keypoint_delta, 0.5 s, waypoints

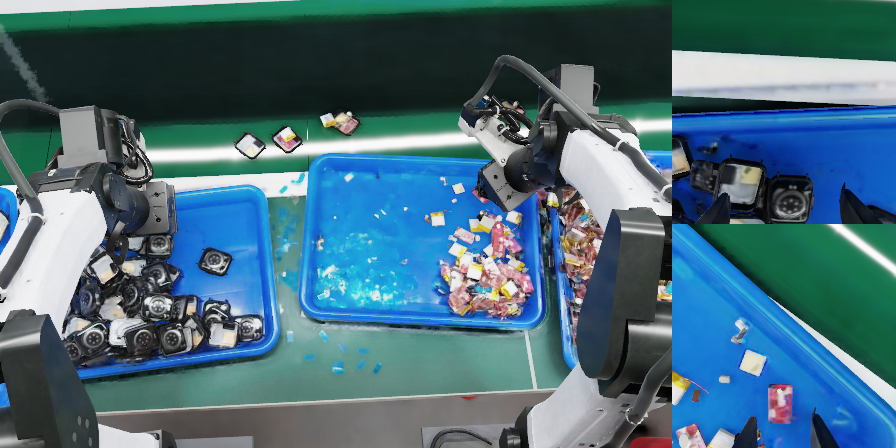R 206 781 386, -26 93 28, 78 3 62, 28. L -273 759 330, -3 94 33, 100 0 9, 60. Camera 828, -2 92 38, 100 2 0

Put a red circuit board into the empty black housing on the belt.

R498501498495500497501501503 L500500500505500500496500499
